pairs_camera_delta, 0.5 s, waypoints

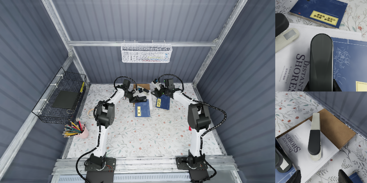R 142 -4 993, -61 -2 79, 65 -58 49, 51. L 8 70 997, 70 37 61, 16 75 -64, 28. Camera 913, 0 -63 -78

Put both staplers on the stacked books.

R: rotation rx=-0.1 ry=+0.0 rz=+0.0 grip=+1 | L: position x=-2 y=+1 z=+4 rotation rx=+0.2 ry=-1.0 rz=+0.4 grip=+24
